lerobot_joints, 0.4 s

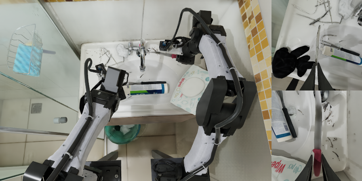R joints -7 129 104 -57 -11 -86, 471 -194 55, 18 19 -97, 97 -19 15, 20. L joints -19 89 51 -32 -11 -35, 320 98 66, 38 8 -92, 31 -95 5, 3. Camera 136 12 769, 26 -2 -97, -4 -100 1
{"right_j1.pos": -6.9, "right_j2.pos": 128.6, "right_j3.pos": 104.1, "right_j4.pos": -56.5, "right_j5.pos": -11.3, "right_j6.pos": -85.9, "right_grip.pos": 22, "left_j1.pos": -18.6, "left_j2.pos": 89.2, "left_j3.pos": 50.6, "left_j4.pos": -31.7, "left_j5.pos": -10.6, "left_j6.pos": -35.2, "left_grip.pos": 4}

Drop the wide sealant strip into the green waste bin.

{"right_j1.pos": -6.9, "right_j2.pos": 128.6, "right_j3.pos": 104.1, "right_j4.pos": -56.5, "right_j5.pos": -11.8, "right_j6.pos": -86.8, "right_grip.pos": 16, "left_j1.pos": -17.5, "left_j2.pos": 85.3, "left_j3.pos": 49.9, "left_j4.pos": -33.3, "left_j5.pos": -8.9, "left_j6.pos": -31.0, "left_grip.pos": 0}
